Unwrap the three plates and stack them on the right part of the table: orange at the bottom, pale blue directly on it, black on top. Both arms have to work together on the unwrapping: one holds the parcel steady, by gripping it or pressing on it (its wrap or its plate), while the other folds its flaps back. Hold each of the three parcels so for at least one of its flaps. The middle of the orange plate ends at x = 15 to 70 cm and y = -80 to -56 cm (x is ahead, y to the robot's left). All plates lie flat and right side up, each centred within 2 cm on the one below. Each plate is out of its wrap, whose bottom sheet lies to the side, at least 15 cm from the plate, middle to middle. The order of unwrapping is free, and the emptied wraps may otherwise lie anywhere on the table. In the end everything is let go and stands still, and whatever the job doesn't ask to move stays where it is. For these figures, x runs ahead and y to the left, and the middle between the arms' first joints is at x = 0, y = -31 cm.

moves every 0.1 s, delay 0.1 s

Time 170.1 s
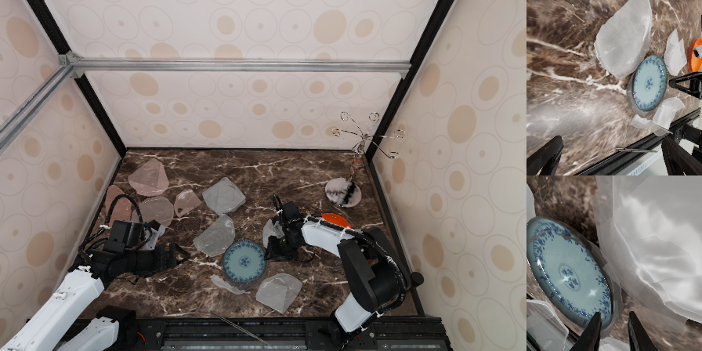C551 R510718334451587493587549509022 L442697322555577531580440508094

R495506503
R495506504
R496504503502501500494
R497503503501501500494
R498502503501501499489
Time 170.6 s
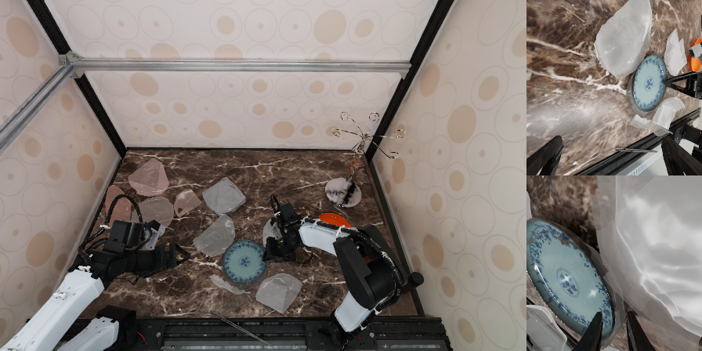C551 R509720334451587493586550509019 L442697322555577531580440508094

R498502503502500499490
R498501503502500500492
R499501503502500499495
R500501503501500499495
R500501502
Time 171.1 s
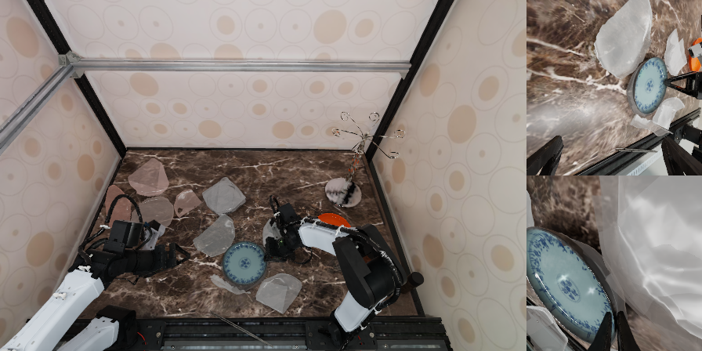C551 R509720334450587493586550509004 L442697322555577531580440508094

R500501502
R500501502
R500501502501500499504
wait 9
R501496501
R501492501
R501483501
R501474500
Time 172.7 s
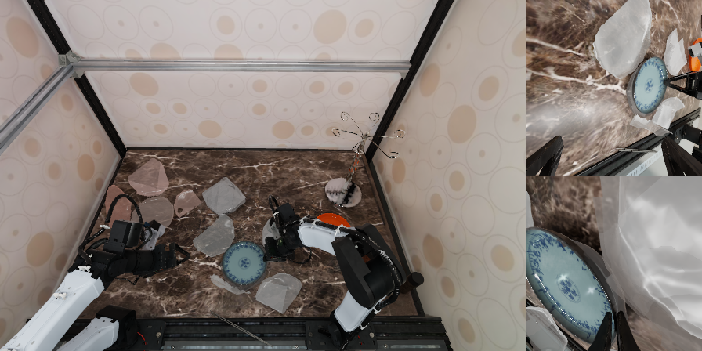C551 R509720335452588494587548509004 L442697322555577531580440508094

R500458498
R499444496500500503500
R497451495500500505500
R497467492499499505500
R499485488496499504500
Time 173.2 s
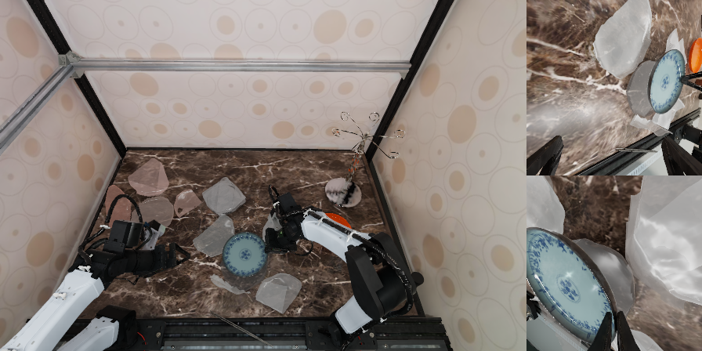C551 R509708337454589498588546511004 L442697322555577531580440508094

R498490489495499503500
R497489492497499504500
R496489494498499505500
R495488496499499505500
R494489498500500505500
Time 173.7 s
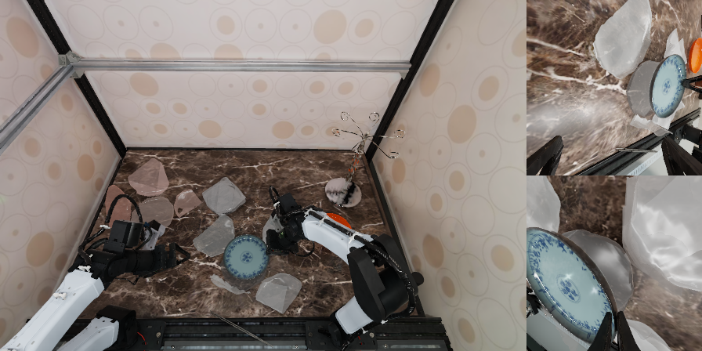C551 R510708335455589494589545509004 L442697322555577531580440508094

R495490499500500504500
R496494500500500503500
R498498500
hold
hold
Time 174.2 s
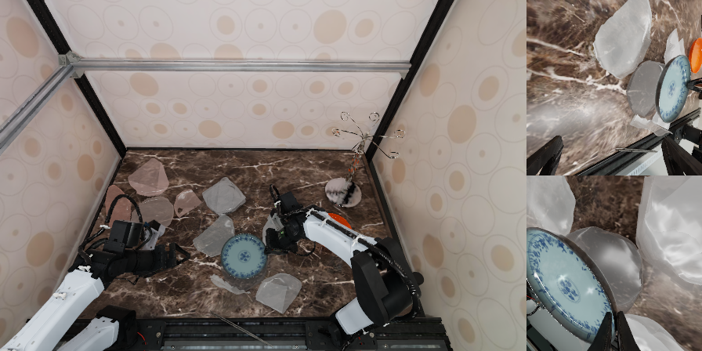C551 R509705334451587494587549510004 L442697322555577531580440508094

hold
hold
R505486498
R510472495
R525459489501501500500
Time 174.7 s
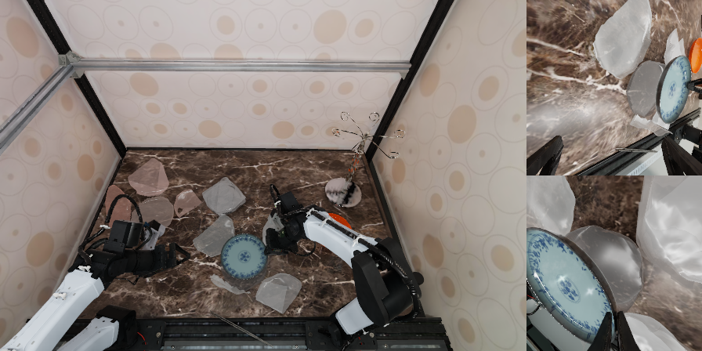C551 R509703334451587494587549509004 L442697322555577531580440508094

R538454484501502500500
R547466480
R547478479497500497500
R544487479495498497500
R543491483496498497500
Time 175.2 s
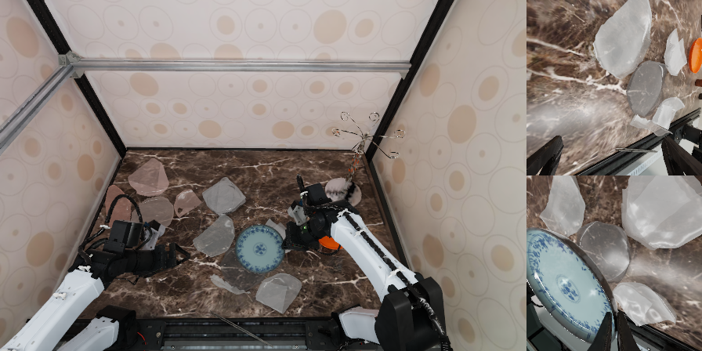C551 R523688332450587501586550505004 L442697322555577531580440508094

R543491487497497498500
R543491489498496499500
R543494493498496500500
R542496496498495500500
R540499497497495500500
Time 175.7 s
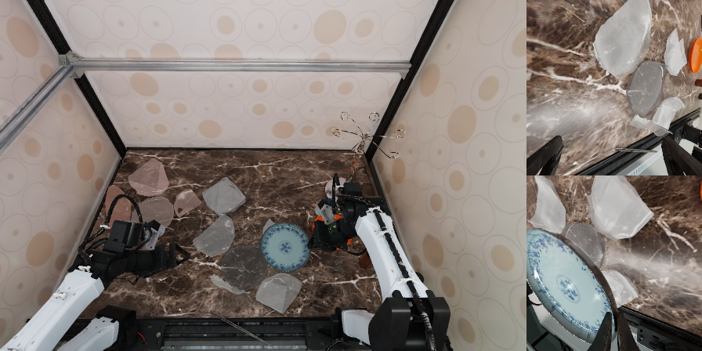C551 R544683331452588505588548499004 L442697322555577531580440508094

R539503502497495500500
R538505505497495501500
R538507507497495501500
R537509510496495500500
R536511512496496500500
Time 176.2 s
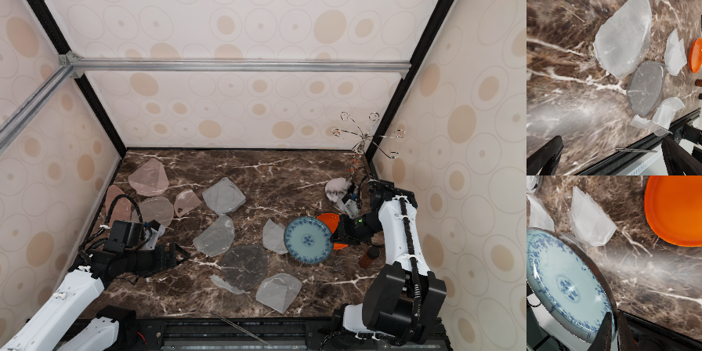C551 R561684337451587506587549496004 L442697322555577531580440508094

R535513514496496500500
R534516515496497500500
R532518517496497500500
R531520518496498500500
R529524521496498500500
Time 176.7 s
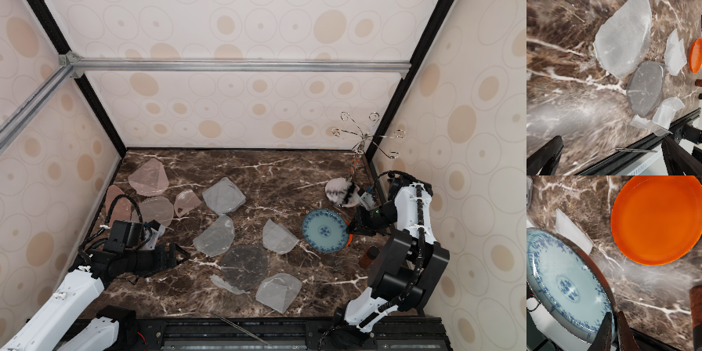C551 R575688347452587507587549495004 L442697322555577531580440508094

R527527522496498500500
R526529522496498500500
R521532519496499500500
R517533515497499500500
R513531510497499500500
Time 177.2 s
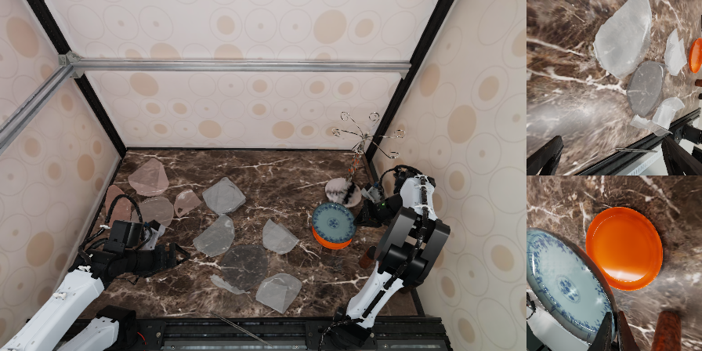C551 R584696357452587507587549494004 L442697322555577531580440508094

R511527507497499500500
R509522505497499500500
R507520501496498501500
R504520498496498501500
R503520496496498501500
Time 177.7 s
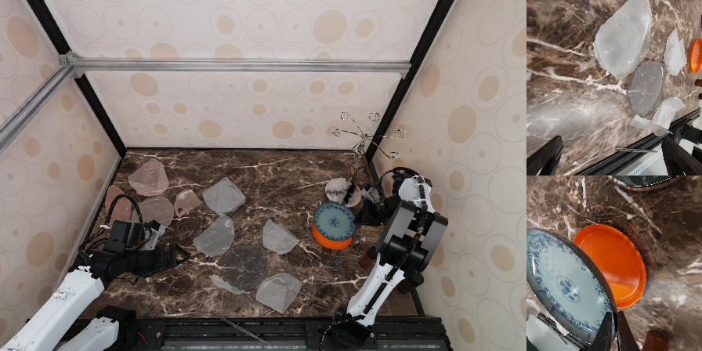C551 R587703362452588508587548494004 L442697322555577531580440508094

R502519495495498501500
R501520493495498502500
R500522492494498502500
R500522492494498502500
R499519490494498502500
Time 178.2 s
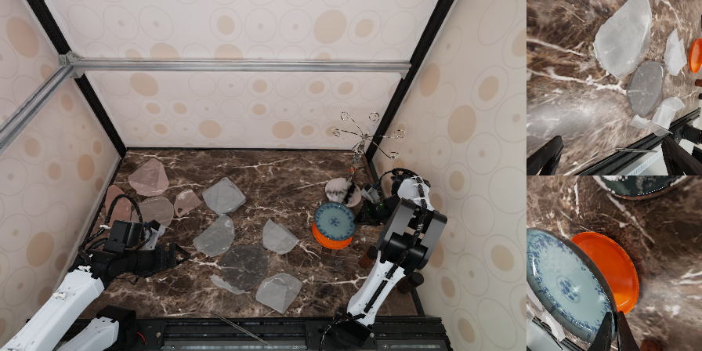C551 R588706364453588509588547494004 L442697322555577531580440508094

R498517489494498502500
R498515488494498502500
R497514487493498502500
R497514486493498503500
R497514486493498503500
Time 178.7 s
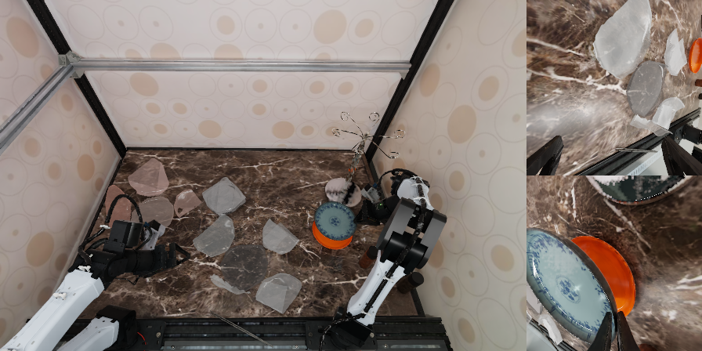C551 R589707365453588510588547495004 L442697322555577531580440508094

R497513487493499502500
R497508489494499502500
R498503493497499501500
R499499496
R499499498
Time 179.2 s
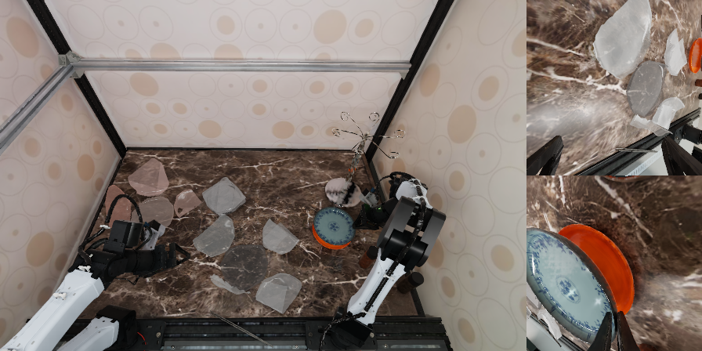C551 R588711362452587504587549494004 L442697322555577531580440508094

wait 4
R500504503
R500509505
R500509505
R500512506
R500512505
